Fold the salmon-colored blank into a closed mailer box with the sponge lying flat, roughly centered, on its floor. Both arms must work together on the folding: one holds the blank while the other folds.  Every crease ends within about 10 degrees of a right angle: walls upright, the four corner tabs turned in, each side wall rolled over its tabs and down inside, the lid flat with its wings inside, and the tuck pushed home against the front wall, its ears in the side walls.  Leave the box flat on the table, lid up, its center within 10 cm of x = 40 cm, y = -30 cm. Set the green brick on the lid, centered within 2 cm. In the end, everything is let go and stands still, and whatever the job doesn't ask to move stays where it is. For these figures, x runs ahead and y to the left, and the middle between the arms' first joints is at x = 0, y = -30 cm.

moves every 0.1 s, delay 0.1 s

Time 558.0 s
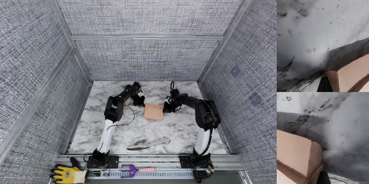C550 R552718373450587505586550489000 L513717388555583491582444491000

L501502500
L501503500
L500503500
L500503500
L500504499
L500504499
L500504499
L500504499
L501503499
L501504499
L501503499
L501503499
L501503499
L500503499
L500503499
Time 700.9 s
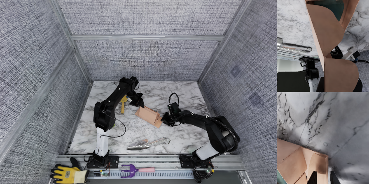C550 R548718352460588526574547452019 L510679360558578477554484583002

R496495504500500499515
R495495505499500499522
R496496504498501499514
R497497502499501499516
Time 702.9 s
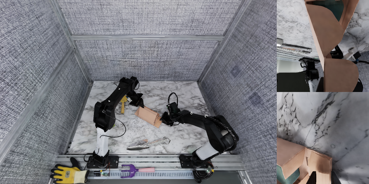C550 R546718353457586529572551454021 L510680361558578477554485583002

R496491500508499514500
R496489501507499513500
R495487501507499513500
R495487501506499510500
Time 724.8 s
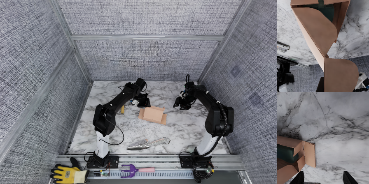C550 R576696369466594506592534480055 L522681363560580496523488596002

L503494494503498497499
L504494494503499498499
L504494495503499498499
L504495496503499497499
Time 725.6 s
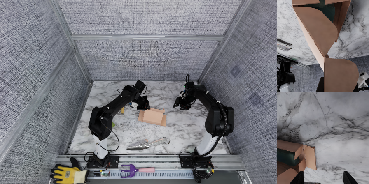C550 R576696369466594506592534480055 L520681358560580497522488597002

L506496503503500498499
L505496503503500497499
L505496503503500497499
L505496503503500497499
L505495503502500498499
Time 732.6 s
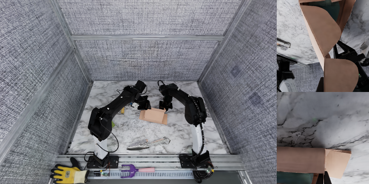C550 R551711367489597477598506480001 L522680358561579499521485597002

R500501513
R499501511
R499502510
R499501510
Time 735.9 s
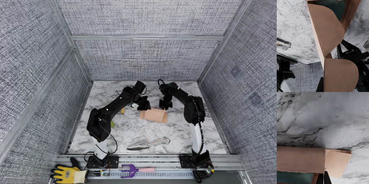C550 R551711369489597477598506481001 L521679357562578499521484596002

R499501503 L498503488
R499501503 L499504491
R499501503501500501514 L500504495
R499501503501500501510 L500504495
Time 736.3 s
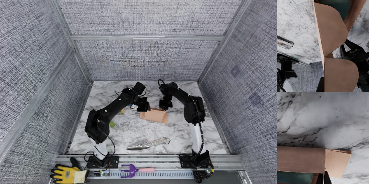C550 R551711370489597477598507481003 L521679355562578499521484596002

R499501502501500501506 L500504495
R501497488495500499500 L500503495
R501494482493499498500 L500503496
R501494481493499498500 L500503497
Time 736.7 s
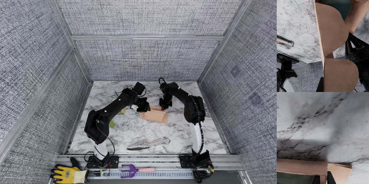C550 R551713376487598485598510481010 L521679354562578499521485597002

R502494482493499498500 L500503498
R501495483493499498510 L500503499
R501495486494500499510 L500503500
R501495490496500499506 L499503501
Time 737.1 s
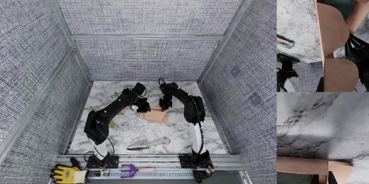C550 R551713373489597481598508481019 L521679353562578499522484596002

R502496495 L498503502
R502497499 L498503502
R501497501 L498503502
R501494502 L498503502
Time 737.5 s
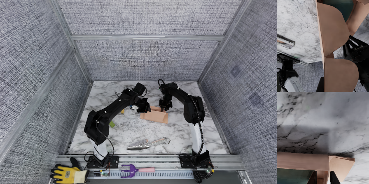C550 R551712371489597478598507481019 L521679353562578499522484596002

R501491502 L498503502
R501489502 L498502502
R501491501 L498502502
R502492500 L498502502
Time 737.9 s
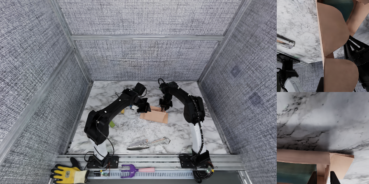C550 R551710372489597479598507481019 L521679353562578499522484596002

R502491500 L498502502
R502489500 L498502502
R501489501 L499502501
R502492500 L499502500
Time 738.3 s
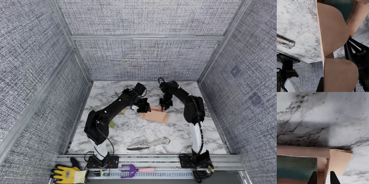C550 R551708371489597478598507481019 L521679353562578499522484596002

R502495500
R502496500
R502497501
R501497501
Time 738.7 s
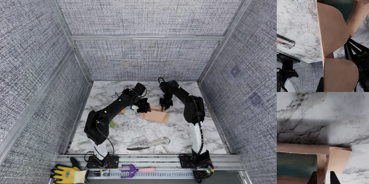C550 R551707371489597478598507481019 L521679353562578499522484596002

R501497501
R501497501
R501497501
R501497501
R501498501
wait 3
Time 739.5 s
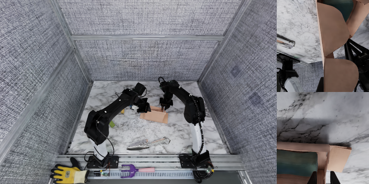C550 R551706371489597479598507481019 L521679353562578499522484596002

hold
R501490502
R502479504
R499480505501492502500
R496489502501484503500
R496501497499477504500
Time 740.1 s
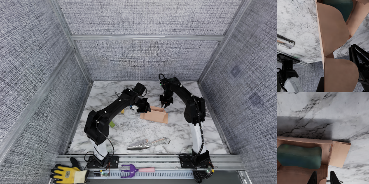C550 R550699374487598483598511486019 L521679353562578499522484596002

R494506496499474504500
R492507499500472505500
R490509499500471505500
R488511498500469505500
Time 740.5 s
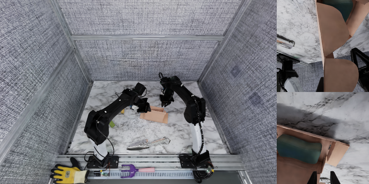C550 R549696374487598484598515509019 L521679353562578499522484596002

R487514497499469504500
R487516497499469504500
R488516497499470505500
R489516496499470505508
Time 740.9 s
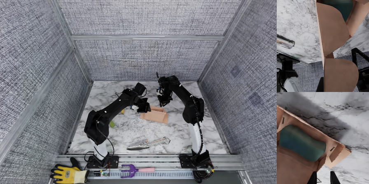C550 R546696374487598483591518537019 L521679353562578499522484596002

R488515496499470505508
R487516496499469505509
R486516496499469506506
R487517495499469506509
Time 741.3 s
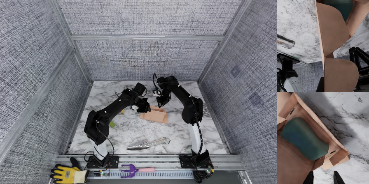C550 R544696373488598483577520561031 L521679353562578499522484596002

R488517494499470506506
R487517494499470506508
R486518494499469506506
R486519493499469506509
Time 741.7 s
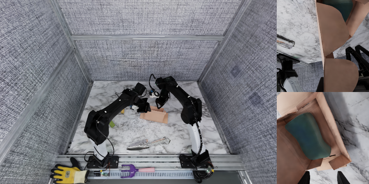C550 R542696372488598483556521580042 L521679353562578499522484596002

R486520493499469506506
R486522492499471506510
R486523491498472506508
R487525490498480505510
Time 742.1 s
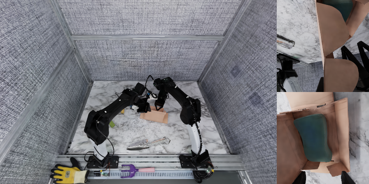C550 R539698370488598482532521593054 L521679353562578499522484596002

R488524491498487504506
R490523492497493502500
R489516494499496503500
R489513495499497503500
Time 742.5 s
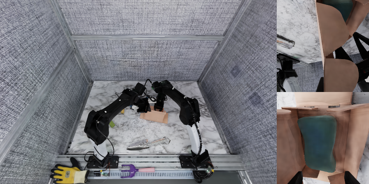C550 R537703369489597480523522595059 L521679353562578499522484596002

R491513493498498502500
R490510493499498502500
R492508494499499503500
R493506494
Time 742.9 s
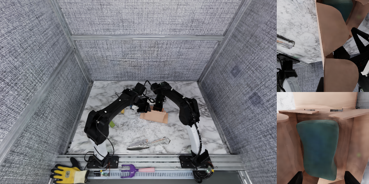C550 R536707367489597480521522595059 L521679353562578499522484596002

R494503496
R494501497
R495501497
R495501496
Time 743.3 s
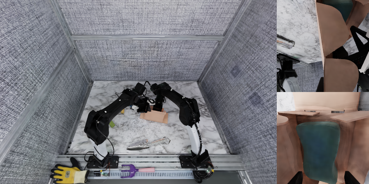C550 R535707367488597480521522595059 L521679353562578499522484596002

R496501496
R497501497
R498501498
hold
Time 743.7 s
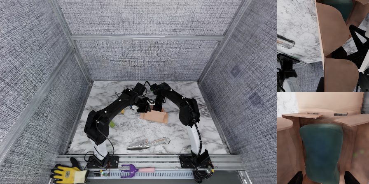C550 R534707367487597479521524595059 L521679353562578499522484596002

hold
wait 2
R499505499500500499508
R498510498500500499508
R498514497500499499505
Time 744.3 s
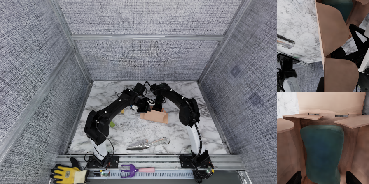C550 R534708366487597478520524595067 L521679353562578499522484596002

R499516498
R499515500
R499513502
R499510503
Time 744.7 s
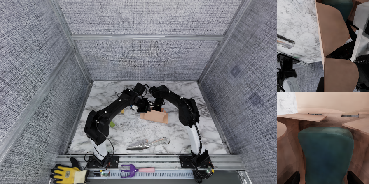C550 R534713364488597477520525595067 L521679353562578499522484596002

R499509502
R499510501
R499510501
R499507502
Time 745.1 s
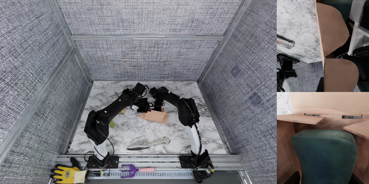C550 R534716364488597478520524595067 L521679353562578499522484596002

R499504502
R500503502
R500503501500501500487
R500503501500501500487
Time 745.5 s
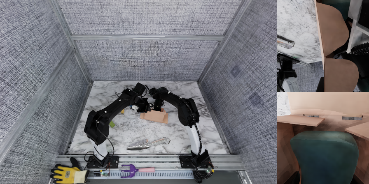C550 R533716364487597478520524595062 L521679354562578499522484596002

R500503501500500500492
hold
hold
hold
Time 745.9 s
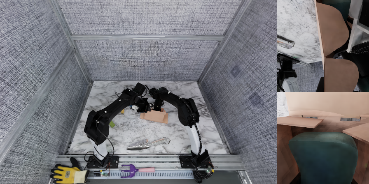C550 R533717365487597479520524595055 L521679354562578499522484596002

R501501500500500500485
R501501500500500500485
R501501500500500499488
R501501500500500499490
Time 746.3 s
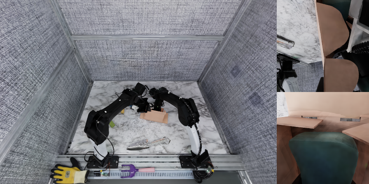C550 R533717365487597479520523595050 L521679354562578499522484596002

R501501500500500499490
R501501500500500499491
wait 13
R500493501
R501485502
R501479504
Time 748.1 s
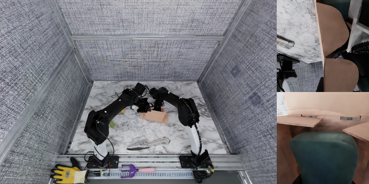C550 R534716365488597479520523595050 L521679354562578499522484596002

R500476505
R502475506
R505474506
R508475509
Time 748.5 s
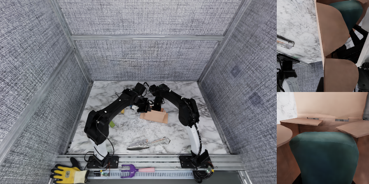C550 R532706367487597482520521596050 L521679354562578499522484596002

R511477510497500499490
R521481514496500499490
R529484515495500499490
R538488514495499498490
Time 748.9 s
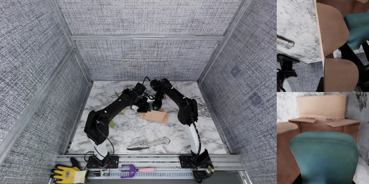C550 R535698373486597482521520596050 L521679354562578499522484596002

R543491513496498498490
R533497503497498499490
R519498499497497499490
R507498495498497500490
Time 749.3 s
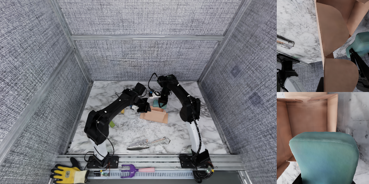C550 R547696378486597483523520595050 L521679354562578499522484596002

R502498494498497500490
R501498494498498500490
R501498494498498500490
R501498494
